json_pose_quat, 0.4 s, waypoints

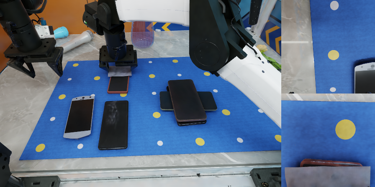R 400 97 26, 33 5 -94, 4 -100 -3, 78. L 285 289 106, 7 0 -100, 0 -100 0, 76. Camera -108 26 392, 72 0 -70, -3 -100 -3
{"right": {"position": [0.400, 0.097, 0.026], "rotation": [0.020, -0.985, -0.018, -0.170], "gripper": 0.078}, "left": {"position": [0.285, 0.289, 0.106], "rotation": [0.002, 0.999, 0.000, 0.036], "gripper": 0.076}}

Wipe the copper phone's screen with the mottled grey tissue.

{"right": {"position": [0.373, 0.100, 0.042], "rotation": [0.031, -0.983, -0.032, -0.181], "gripper": 0.067}, "left": {"gripper": 0.075}}
